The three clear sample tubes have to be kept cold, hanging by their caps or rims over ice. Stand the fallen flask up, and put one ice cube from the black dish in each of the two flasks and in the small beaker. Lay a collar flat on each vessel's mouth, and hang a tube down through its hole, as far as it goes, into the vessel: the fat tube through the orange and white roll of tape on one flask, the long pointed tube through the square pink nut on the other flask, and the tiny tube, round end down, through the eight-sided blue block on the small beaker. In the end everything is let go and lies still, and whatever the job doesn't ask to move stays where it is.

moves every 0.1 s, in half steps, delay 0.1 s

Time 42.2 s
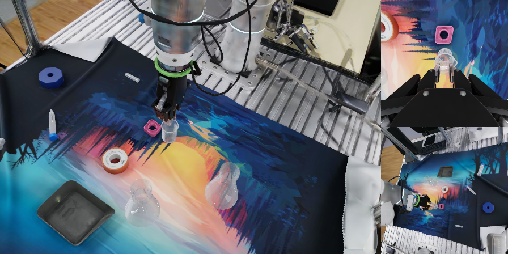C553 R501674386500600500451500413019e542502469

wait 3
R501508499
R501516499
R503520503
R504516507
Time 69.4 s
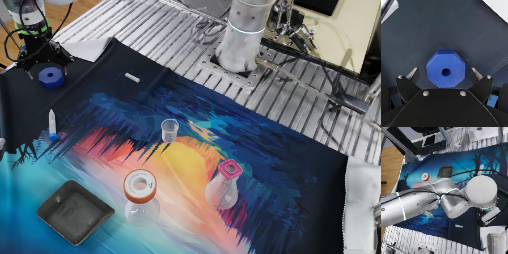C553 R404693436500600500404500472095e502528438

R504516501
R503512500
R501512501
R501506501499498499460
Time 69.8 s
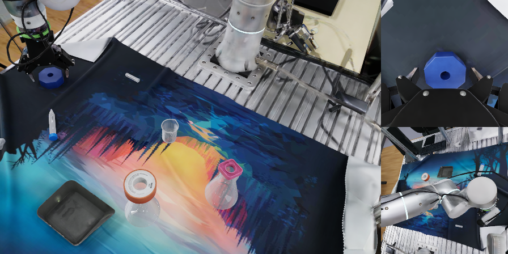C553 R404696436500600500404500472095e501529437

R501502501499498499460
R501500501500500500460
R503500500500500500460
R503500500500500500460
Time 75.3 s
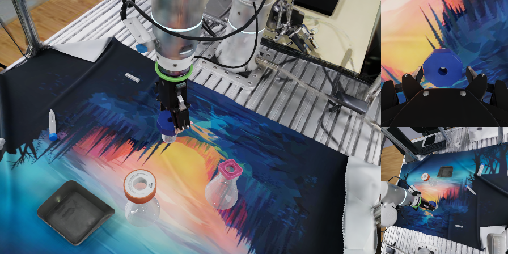C553 R502676387501600501551500414084e541503468

R496466490
R496470490499500501460
R496472493499500501460
R496482493499500501460
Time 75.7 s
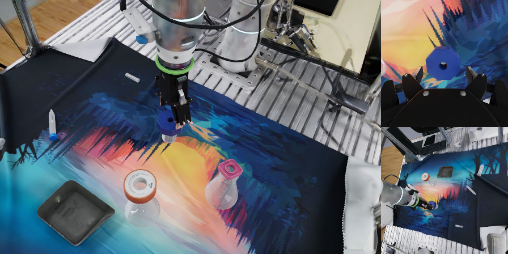C553 R501671387500600501551500414065e544502471

R496490493499500501471
R499496496499500499490
R499498496499500499494
R497498497
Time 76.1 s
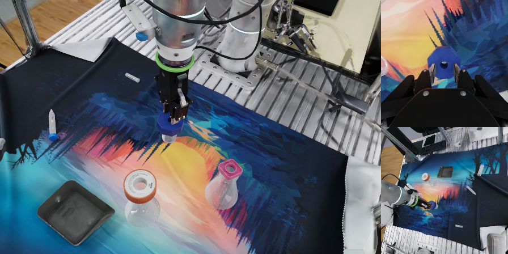C553 R501670386500600500551500414037e544502472

R497498497
hold
hold
hold
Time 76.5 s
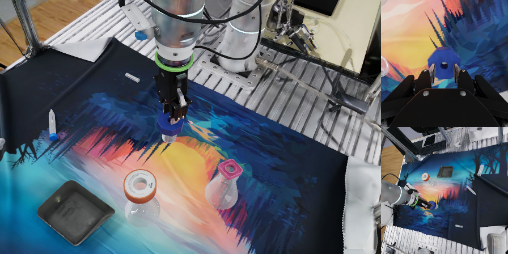C553 R501670386500600500551500414037e544502472

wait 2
R500498503503496500500e499500499
R499490513511488500500e496500496
R493478521521476501500e490502493
R486464520525470500500e484504490
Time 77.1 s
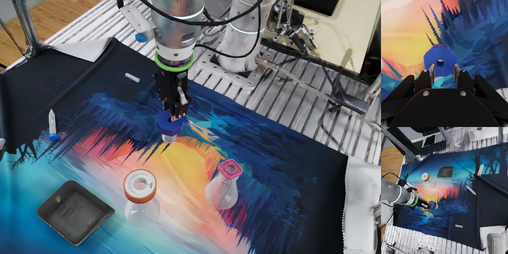C553 R500669391500600509559508420037e544502472

R480454517525470500500e483504489
R476452513520476500500e484504490
R484464504511486500500e490502493
R491484497506496500500e496502496
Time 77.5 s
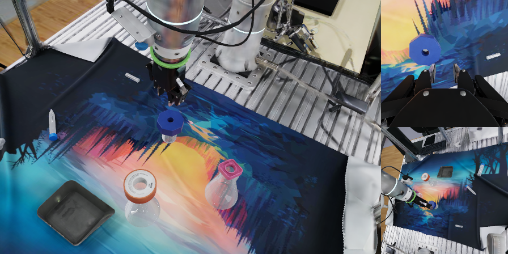C553 R497661396497597524572519433037e542502471

R499496496
hold
hold
hold
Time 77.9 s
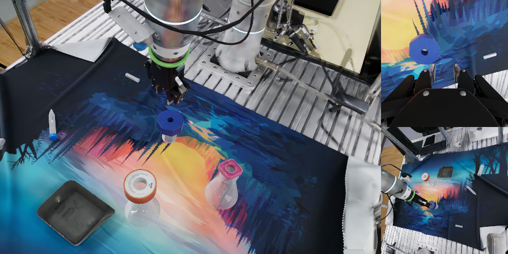C553 R497660395497597525572519433037e541503470

hold
R499506510503496500500e499500499
R490516533510490501500e490502493
R484534568521482501500e477506483
R480550603533472498500e463510475
R474558629541464498500e450516468
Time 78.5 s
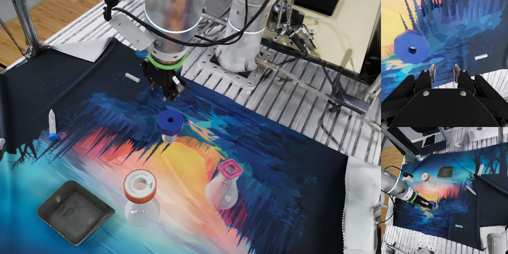C553 R492664405491593536580528447037e537504467

R472558643548458497500e440520464
R472554649552450492500e430528460
R469548643555446490500e423534461
R467542630555442487500e419540463
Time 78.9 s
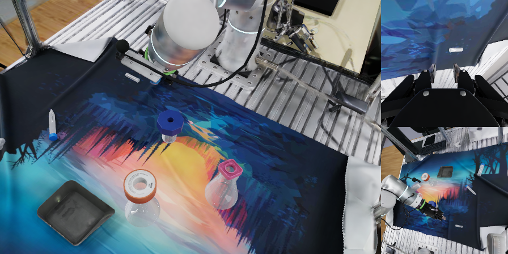C553 R481672431474576560592539490037e525509460

R469540609552438484500e416544465
R471538587548438483500e416550471
R481538565545438483500e415554475
R489540540541440481500e419556480
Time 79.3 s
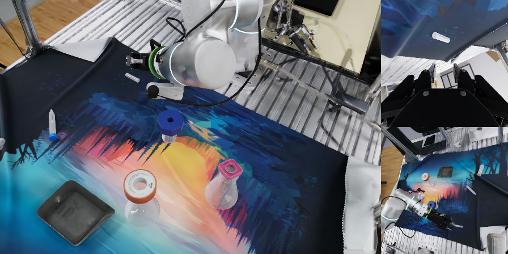C553 R470677446450557565586526543037e510517455

R499542518534444480500e425556485
R504540501527450481500e432554492
R513536493521456484500e442548496
R518532487515464487500e452542498
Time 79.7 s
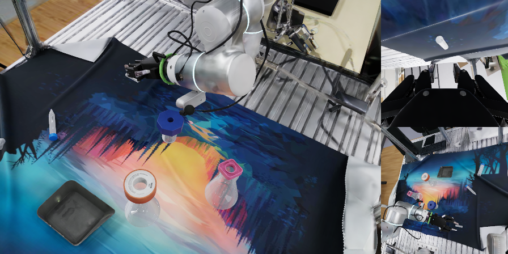C553 R468683444432551553565507576037e498526452

R520526491510474490500e465532499
R516518496506486491500e479520502
R510508504504494496500e490508502
R504502504
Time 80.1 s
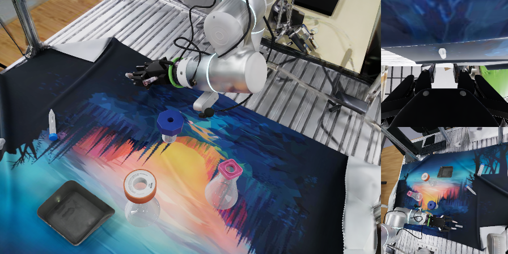C553 R470686442429552547555500583037e492531452

R503502503
hold
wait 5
R500508500
R500518500
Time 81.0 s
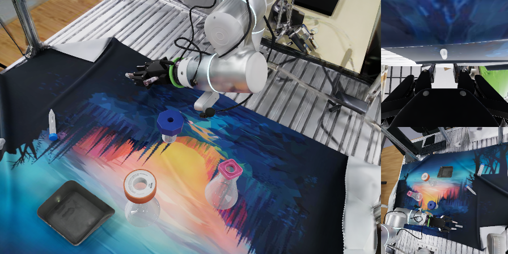C553 R470687442428552547555500584037e491532451

R500522503
R500520503
R499518501
R497516500e482522496
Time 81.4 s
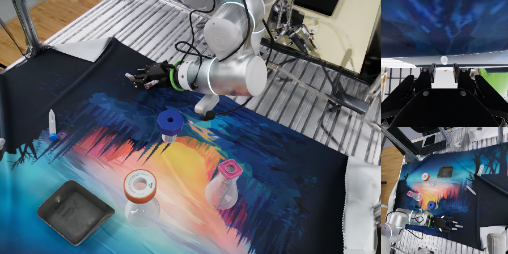C553 R471690443428552547554499584037e489535449

R497510500e484518502
R500510503
R500510500
R499506501499502501464
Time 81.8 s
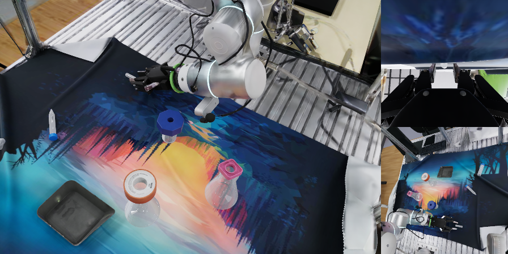C553 R471692442428552547554499584037e488538448

R496500501500502500464
R496498499500500500464
R497498500500500500482
R497498500500502500488
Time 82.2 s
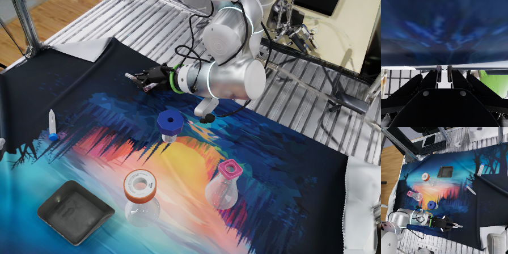C553 R470693443428552547554499584012e487538448

R497498500500502500488
R496486499499500501488
R499476499
R501468501e506480531
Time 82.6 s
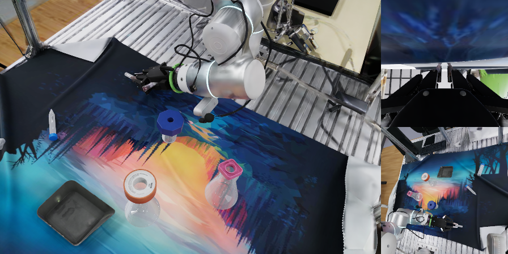C553 R470690443428551547555500584012e488537449

R500476500e500488528
R503490500
hold
hold
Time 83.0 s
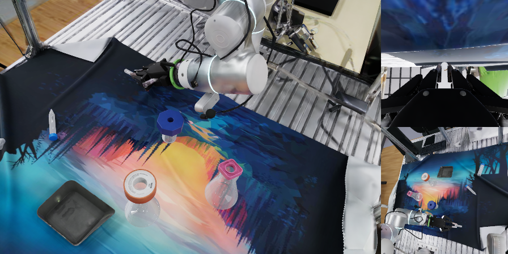C553 R470688442428552546554500584012e488535452

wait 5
R500498500499502499490e503496506
R501496499493506501490e507490507
R503492494486512506490e516482507
R507488493480516509490e524474507
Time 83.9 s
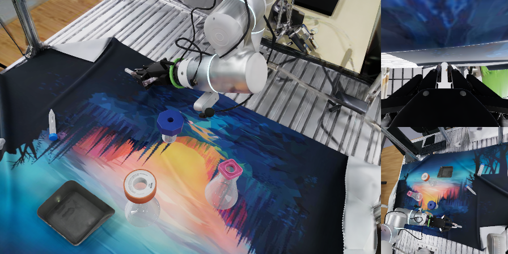C553 R471687443430553548558505581012e490533454

R507484487475522512490e531464511
R508480480469526514490e540458514
R510476470462528516490e550452518
R512472465456532519490e558446523
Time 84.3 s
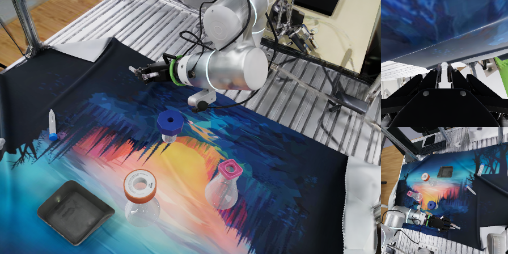C553 R474685442434557549571527565012e497526456

R514468463454538522490e565444525
R518466459451540522490e570444526
R519464446446542523490e575446532
R521462442445544525490e581446535
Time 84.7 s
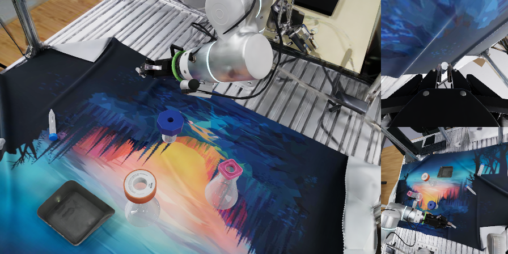C553 R479680436441565548580555525012e509516461

R522460435444544523490e588450536
R525458426441546523490e591452542
R523454422439548522490e594458544
R526452416441546520490e595464546
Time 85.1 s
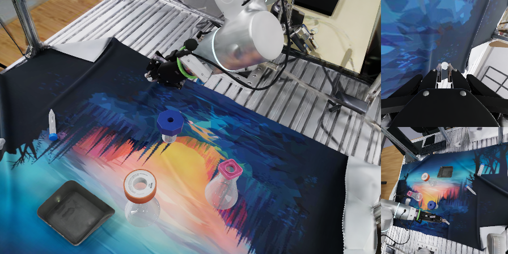C553 R486674425446574540569566471012e525507468

R526448413441546520490e595468546
R529448411441546518490e594474547
R529446411441542515490e592480549
R527444412444540512490e590486549
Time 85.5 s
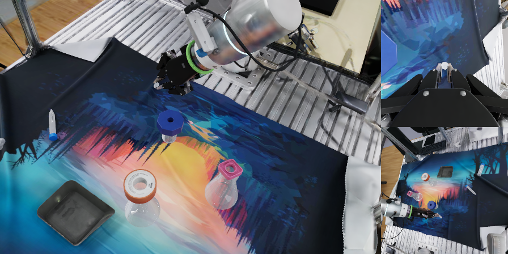C553 R493666409449582526543550425012e542502476

R526444422448540510490e584492543
R523446425452536509490e577496539
R525448426456530508490e570500535
R521450433460526506490e560502533
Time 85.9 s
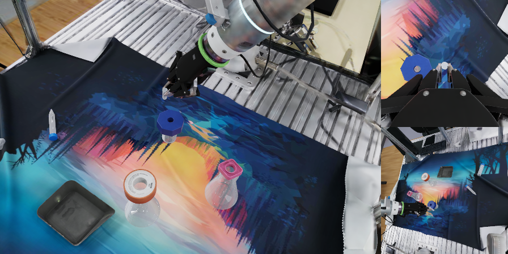C553 R499657396450586511516521404012e556501484

R518458447466522503490e553502529
R515464456473518502490e544504524
R511470466482512502490e531504517
R508480477489508500490e518502510
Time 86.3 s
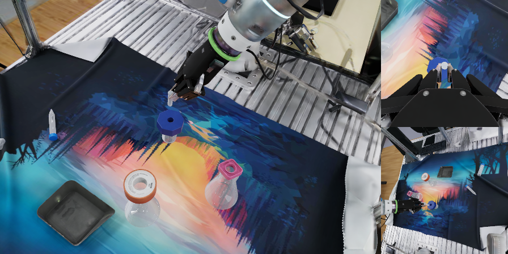C553 R502651388450587502502503400012e564501488

R504488484494502500490e509502506
R501494490
R500496494
R500498494
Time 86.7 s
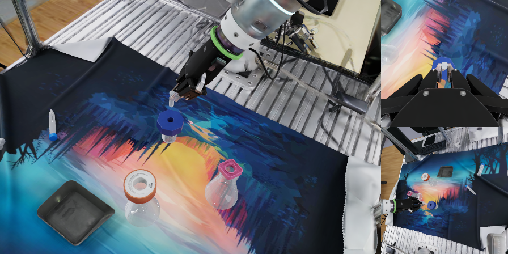C553 R502650387450587500501501400012e566501489

R500498494
R500498494
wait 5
R500510500
R500518500
R501526507
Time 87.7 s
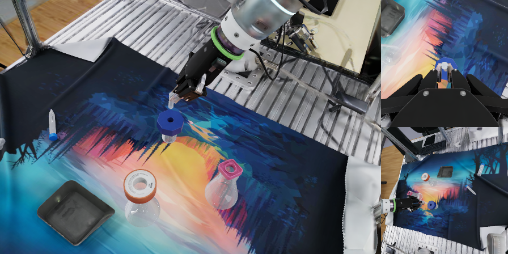C553 R502651385450586499501500400012e564501488

R502528510
R502526510
R500522508
R500518508
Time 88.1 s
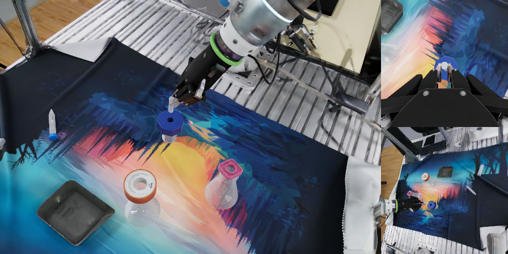C553 R502655385450586499501500400012e560501486

R501516507
R501516507
R500516506
R500516506
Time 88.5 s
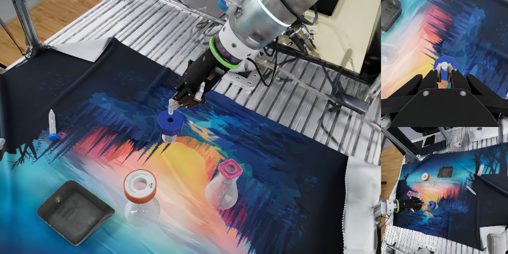C553 R502657385450586499501500400012e557501485

R501514507
R501512507
R500512506
R501512504
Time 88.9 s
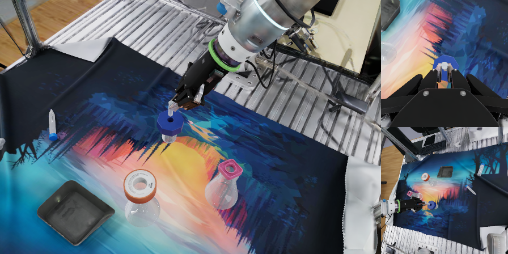C553 R502658385450587499501500400012e555501483

R501510507
R500508506
R500508506
R501510504
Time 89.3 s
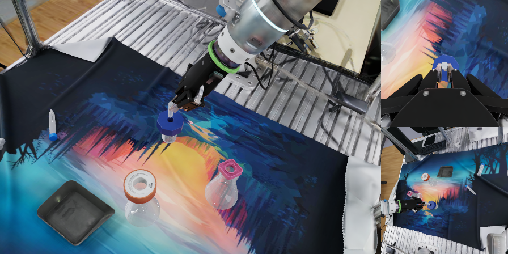C553 R502660386450587500501500400012e553501483

R501510504
R501510504
R500508506
R500508506
